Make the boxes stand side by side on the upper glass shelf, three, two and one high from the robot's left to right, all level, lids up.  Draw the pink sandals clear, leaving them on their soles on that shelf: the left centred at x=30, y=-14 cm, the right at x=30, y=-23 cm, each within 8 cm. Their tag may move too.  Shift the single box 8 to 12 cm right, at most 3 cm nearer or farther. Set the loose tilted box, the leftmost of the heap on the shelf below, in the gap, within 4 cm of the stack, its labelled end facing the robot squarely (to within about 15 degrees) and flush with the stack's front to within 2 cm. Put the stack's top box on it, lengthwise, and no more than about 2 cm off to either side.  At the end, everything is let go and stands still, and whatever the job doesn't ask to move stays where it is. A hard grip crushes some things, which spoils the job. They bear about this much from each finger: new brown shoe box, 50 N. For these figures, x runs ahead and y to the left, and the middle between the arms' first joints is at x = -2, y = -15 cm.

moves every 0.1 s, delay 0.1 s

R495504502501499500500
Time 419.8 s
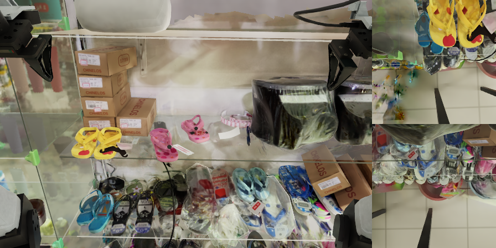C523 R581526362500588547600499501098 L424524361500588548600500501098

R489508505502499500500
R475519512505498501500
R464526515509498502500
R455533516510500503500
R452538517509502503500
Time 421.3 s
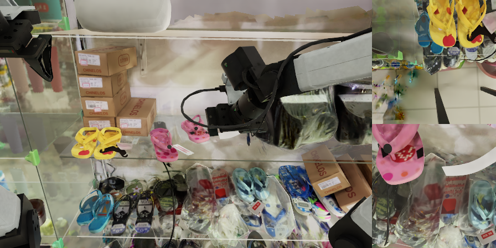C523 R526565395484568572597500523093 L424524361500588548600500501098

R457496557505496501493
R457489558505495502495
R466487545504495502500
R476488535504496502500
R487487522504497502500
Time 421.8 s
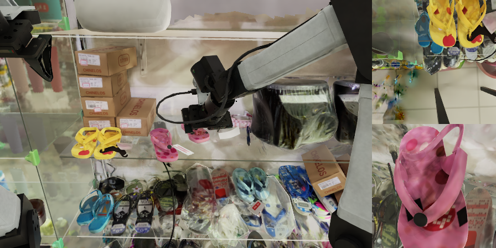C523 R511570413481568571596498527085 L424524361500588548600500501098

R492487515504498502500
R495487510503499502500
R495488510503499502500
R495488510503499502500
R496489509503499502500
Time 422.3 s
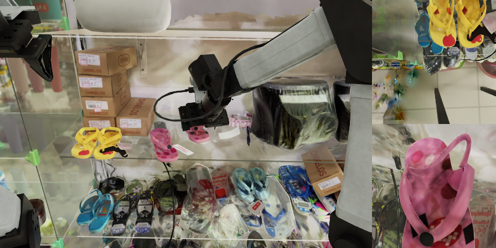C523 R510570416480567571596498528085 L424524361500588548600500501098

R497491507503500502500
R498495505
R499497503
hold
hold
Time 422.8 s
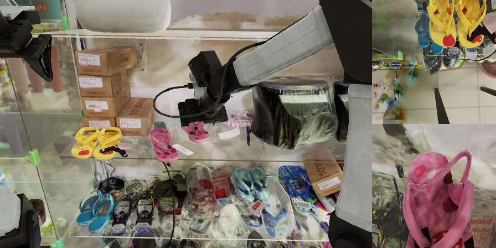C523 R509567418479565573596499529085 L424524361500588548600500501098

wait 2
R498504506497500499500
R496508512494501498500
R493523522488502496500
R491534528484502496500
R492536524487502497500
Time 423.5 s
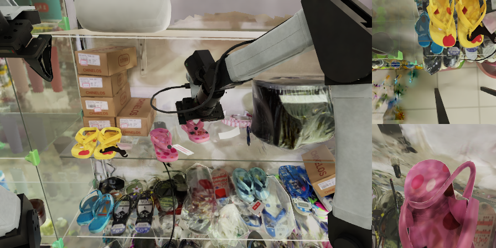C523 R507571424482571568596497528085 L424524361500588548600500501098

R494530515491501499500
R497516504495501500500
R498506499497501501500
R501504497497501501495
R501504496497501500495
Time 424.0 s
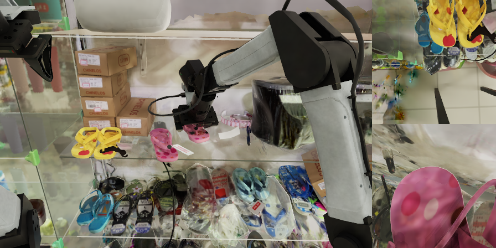C523 R505579430484577562596498528084 L424524361500588548600500501098

R501504496497501500492
R501504496498501500492
R500504497498501500492
R500504497498501500492
R500503498499501500492
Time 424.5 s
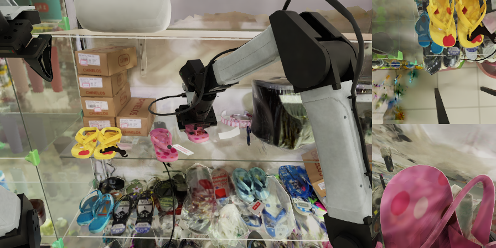C523 R506579430485578561596498527070 L424524361500588548600500501098

R499502499499500500492
R499502499499500500492
R499502499500500500495
R500502499500500500506
R500502499
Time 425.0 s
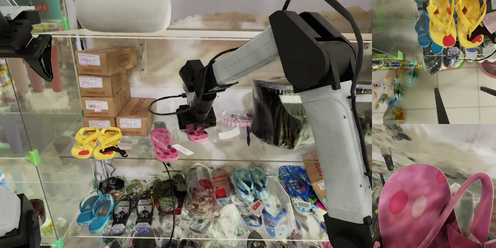C523 R506580430485578560597499526066 L424524361500588548600500501098

R500502499
R500502499
R501502499
R501502499
R501502499
R500502499
R500502499
R501502499
R501502499
R501502499
R501502499
R501502499
R502494497
R503487494
R512479482500498499500
R520471470
R533471454501495500500
R540473447503493502500
R546474448504491502500
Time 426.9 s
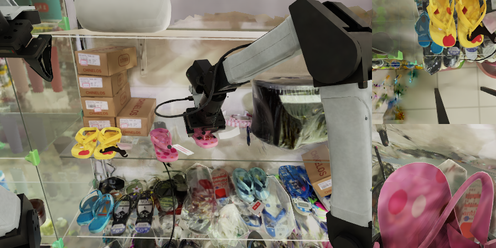C523 R513579417485581556596498528067 L424524361500588548600500501098

R549475453505491502500
R540486464506491502500
R530498472505492502500
R518506483504493501500
R511508489503495500500
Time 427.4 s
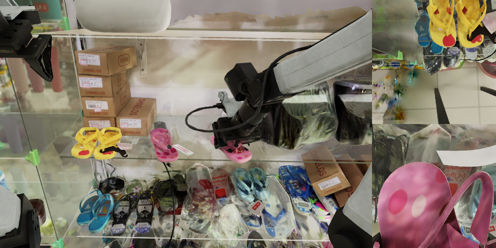C523 R531579398480580556594500534067 L424524361500588548600500501098

R505498497504496500500
R504497497502498499500
R504497497501498499514
R505497497501498499514
R504497497501499499508
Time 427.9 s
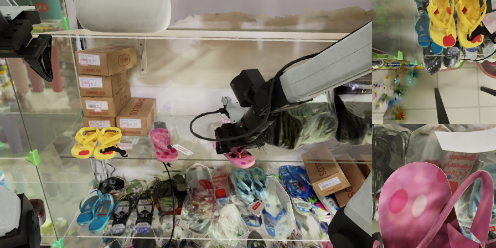C523 R531580397477578558593500537075 L424524361500588548600500501098

R505497498
R504497499
R503497500
R502497500
R501497500
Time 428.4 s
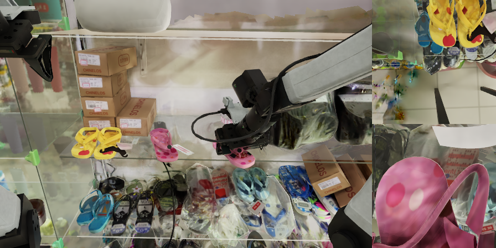C523 R532580397477578558593499537079 L424524361500588548600500501098

R500497501
R499497501
R499497501
R499498501
R499498501
R499498501
R499498501
R499498501
R499498501
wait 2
R501492497 L506505502501500500500
R503486493 L511511503503500500500
R509470484501501501509 L525524507506499500500
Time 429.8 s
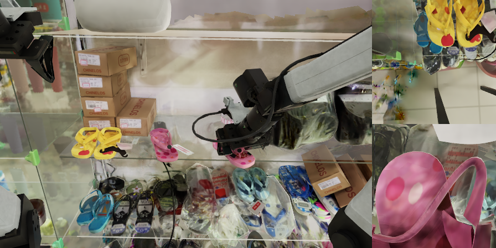C523 R533580396478579557593499538079 L424524361500588548600500500098

R513458478502501502509 L536534509508498500500
R527459478507507505506 L543543509509495499500
R540466482511512508500 L542547511509490499500
R556490479509518509500 L541547515509485499500
R565513474505520509500 L539546520509481499500
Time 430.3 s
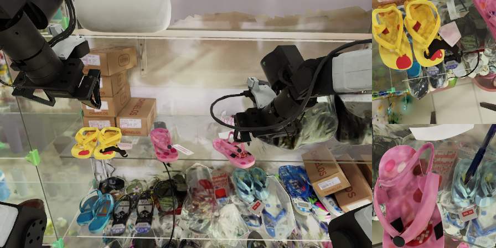C523 R545564386480572566596500529089 L447540366508579560599500486098

R564523476504519511500 L538541526510477500500
R560523479505516513500 L538538532509475501500
R551522483505512513500 L539534538509473502500
R544521487506507513500 L540529541509472502500
R541522490507504514500 L538520542510472501495
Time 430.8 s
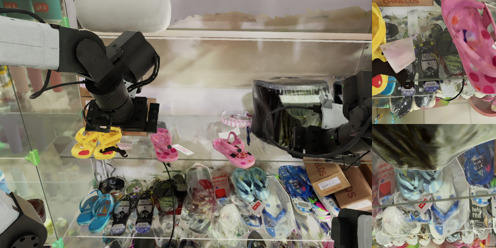C523 R575569376496564577599511495089 L468557376500575566600501498098

R540523492509503515500 L540505545512473498495
R541527494509502517500 L532493539514478496500
R542531496510502520500 L522492530512483496500
R542532498511502521500 L509490518509488497500
R540532499512502521500 L504489511507492498500
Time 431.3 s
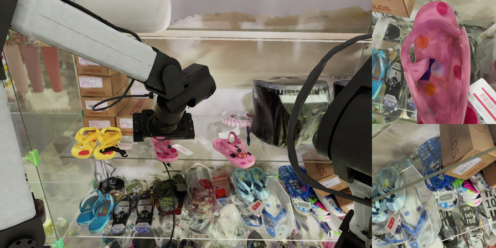C523 R604581372504554584591532474089 L485568390479572567597505525094

R534532505512502521500 L501490506506495499500
R534528512513502519500 L501492505505497500500
R526525520513502518500 L501493505504498500500
R518525524512502518500 L501493505504498500500
R504527527510500520495 L502494505503498500500
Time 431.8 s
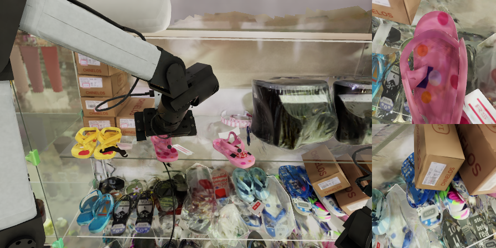C523 R621596374502542591581552474089 L485567391477570568596502529094

R496530530508499521495 L501496503
R488532534507498521494 L500499501
R485534535506498521500 L500500500
R485531528504498520500
R488526520501499518500
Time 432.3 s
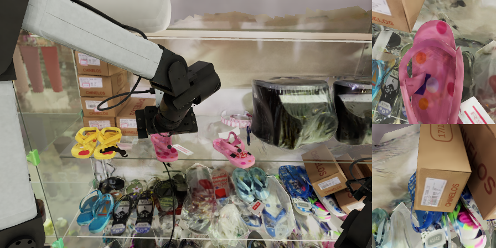C523 R622607387496528596575565484082 L485565392476568569595501531094

R493516511500500513500
R496510506499500508500
R497507503499500505500
R497507502499500503500
R497507502499500503500
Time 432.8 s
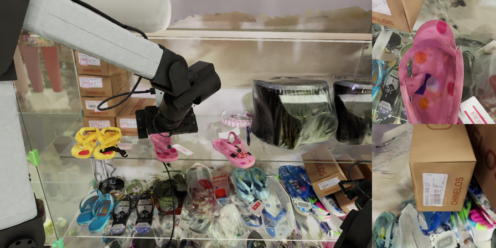C523 R620611391493526596567573485082 L485565392476568569595502531094

R497507502
R498505501
R500503501
hold
hold
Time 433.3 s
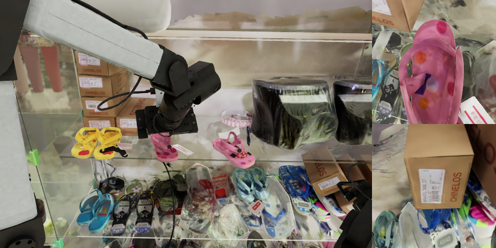C523 R620612391492527596565574484082 L485565392476568569595502531094

hold
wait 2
L498505505498502499500
L496509509495503498500
L494523518491505497500
L489537525486506497500
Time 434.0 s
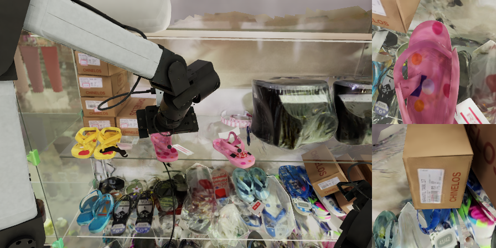C523 R620613391492527596565574484082 L486566394479569569595499530094

L490541519486506499500
L493539509487506500500
L498525501491506500500
L497517498494504500500
L496511497496503500495
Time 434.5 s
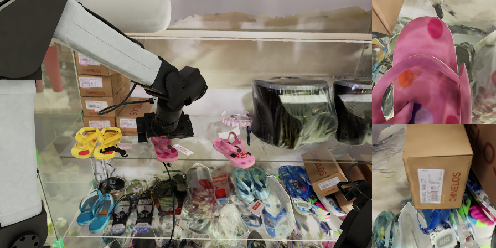C523 R620613391492527596565574484082 L484576401483577561596500527094

L495510498497502501495
L494510498497501501492
L493510498497501501492
L494508498498501501492
L497505498498501501492
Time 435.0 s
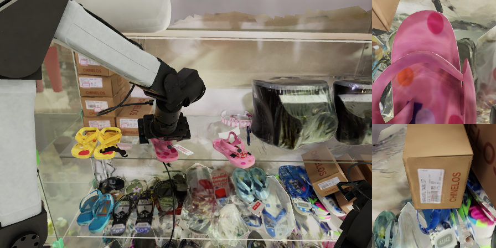C523 R620613391492527596565574484082 L483577401484579560597501525083

L499502499499500500492
L500500500500500500492
L499500500500500500492
L499500500500500500492
L499500500500499500492
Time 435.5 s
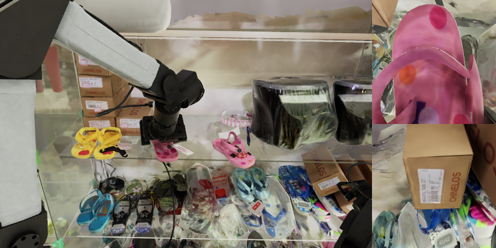C523 R620613391492527596565574484082 L483578400484579559597501524068

L500500500500500500492
L500499500501500500492
L500499500501499500492
L500500500500499500492
L500499500500500500495
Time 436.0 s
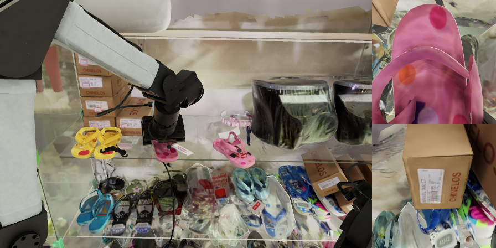C523 R620613391492527596565574484082 L483578400484579559597501524060

L500499500500500500506
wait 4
L504493499
L507486498
L521481497501505500500
L533479497503509498500
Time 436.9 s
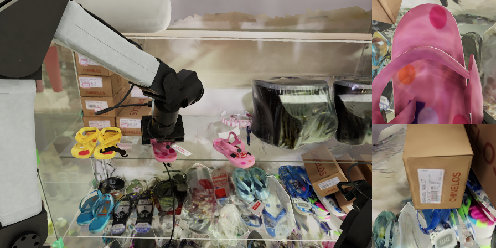C523 R620613391492527596565574484082 L482578399483580557597504524059

L551481495504517497500
L559487492502522498500
L558496492501522499500
L554501493501521499500
L539507495501514499500
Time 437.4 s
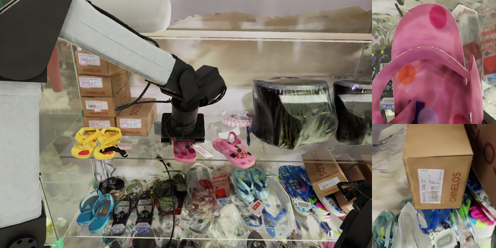C523 R620613391492527596565574484082 L499575395496580560600503504059

L529509498501509499500
L519504500501505498500
L514500500501504499500
L513499500500504498522
L513499500500504498522
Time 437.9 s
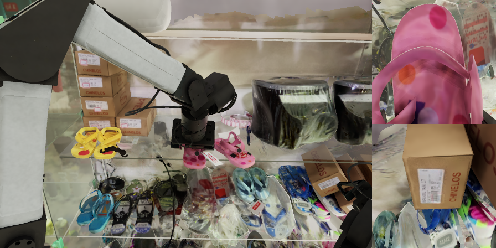C523 R620613391492527596565574484082 L505578394500579561600503496064

L512499499500503498512
L511498499500503498500
L510498499500503499500
L507498500
L504497501
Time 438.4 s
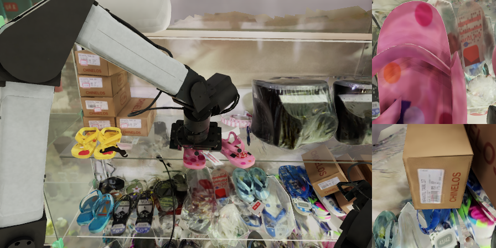C523 R620613391492527596565574484082 L508579394502580561600502494080

L502497501
L502498501
hold
hold
hold
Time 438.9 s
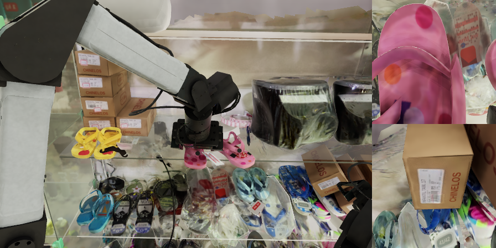C523 R620613391492527596565574484082 L508578394503579561600502493080

hold
L500493498
L499486495
L495472492502498500500
L491460490504496500500
L478453502513490499495
L465451516522484499495
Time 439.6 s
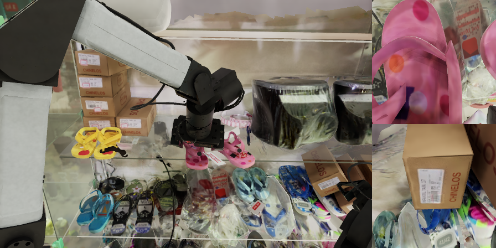C523 R620613391492527596565574484082 L508574391501580560600505492079

L448460527528479502492
L434473530530475506493
L422481534529472509492
L418482536527471511493
L419483539521475511492
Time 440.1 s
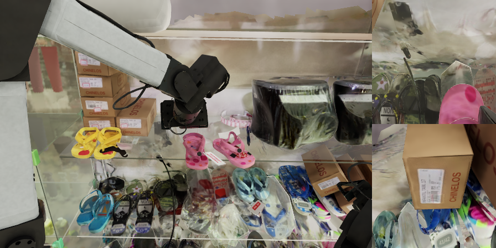C523 R620613391492527596565574484082 L495561404488554583599498515067

L422486541515479510495
L429496544505486509500
L438507547496493507500
L451518547489499504500
L465515549488503499500
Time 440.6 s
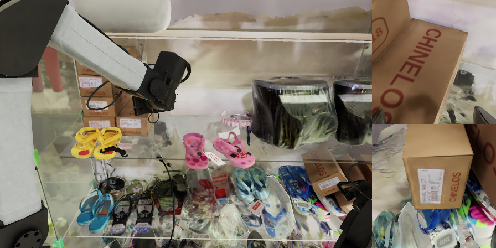C523 R620613391492527596565574484082 L469557425466539586593498538061

L479516537489503497500
L487521525489502497500
L493524513490500498500
L493521508493498498500
L492512504496497498500
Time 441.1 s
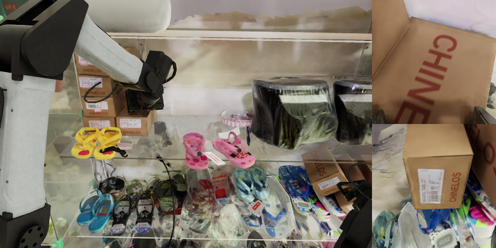C523 R620613391492527596565574484082 L463564438468551580593502537061

L491509501497497499500
L491509499497497499500
L491509498498498499500
L491509498498498499500
L491509498498498499500
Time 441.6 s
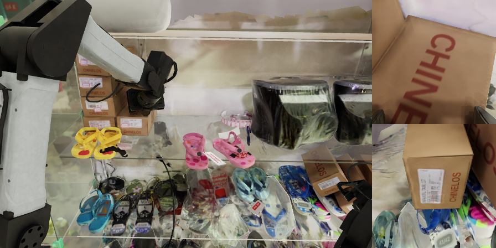C523 R620613391492527596565574484082 L463564439468551579593502537061

L491509498498498499500
L492508498498498500500
L494508497
L496508497
L496508497
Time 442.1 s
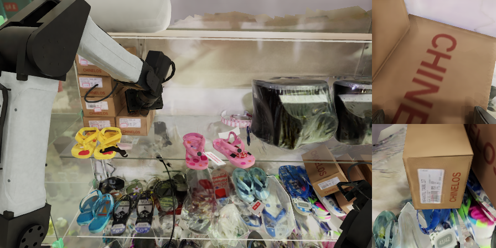C523 R620613391492527596565574484082 L462564439468552579593500538061

L497507497
L498507497
L498506497
L499506497
L499506497
L499505497
L499505498
L499505498
L499505498
L499505498
L499505498
L499505498
L499505498
L505505497
L511504497
L521503497499502500500
L531501498
L538501498499504500500
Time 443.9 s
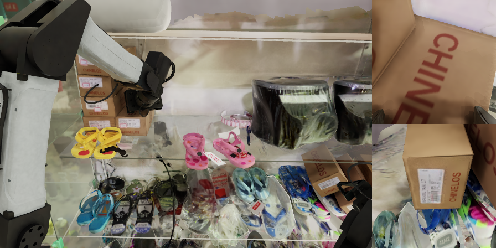C523 R620613391492527596565574484082 L461565439465551578591501541061

L546501499499506499500
L552501500499508498500
L554501500499509497500
L554501500499509496500
L554501500499509496500
